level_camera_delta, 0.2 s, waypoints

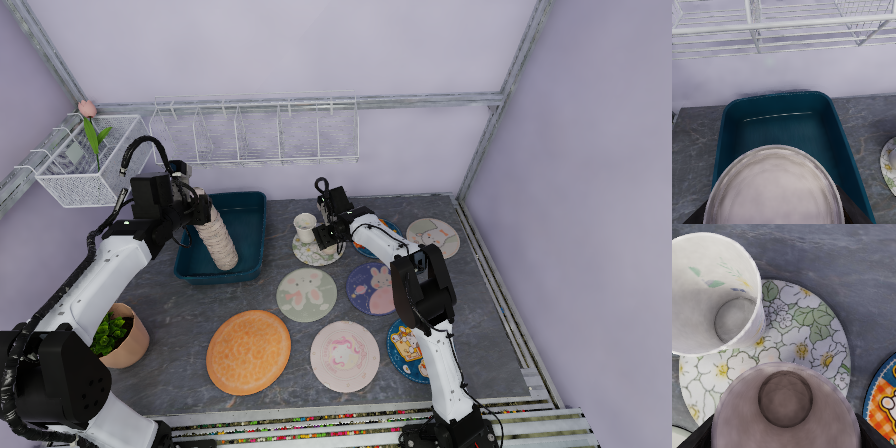R -18 740 597, -26 83 50, 89 0 46, 75. L -353 552 552, 0 51 86, 100 0 0, 59. Camera 818, 0 76 66, 100 0 0

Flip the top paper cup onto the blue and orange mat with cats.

R501501496496501500512 L503495496499500500491
